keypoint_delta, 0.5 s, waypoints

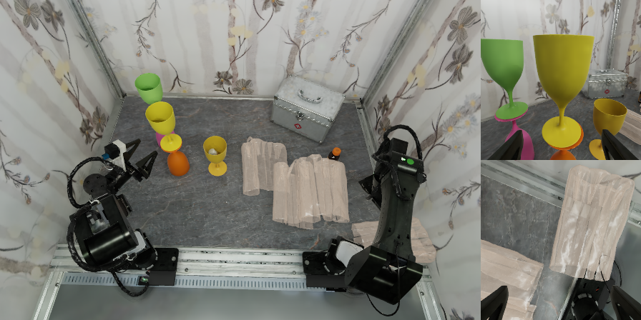R 430 755 317, 35 94 -2, 33 -14 -93, 93. L -288 714 483, 60 -11 79, 79 -2 -61, 74. Camera 951, 1 85 53, 100 -1 0

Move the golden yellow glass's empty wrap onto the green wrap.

R528511501523504480477491463 L500500500497500503504500497
